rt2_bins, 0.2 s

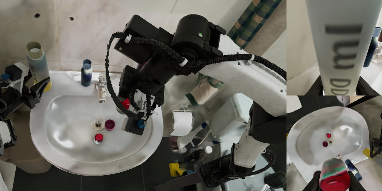R 239 27 222, 2 27 -96, 50 83 24, 43. L 455 209 68, 60 -80 -3, -80 -60 2, 49. Camera 46 194 701, 36 -38 -85, -35 -90 26

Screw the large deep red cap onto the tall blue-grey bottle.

0 128 128 128 128 128 128 255 125 128 135 129 126 128 235
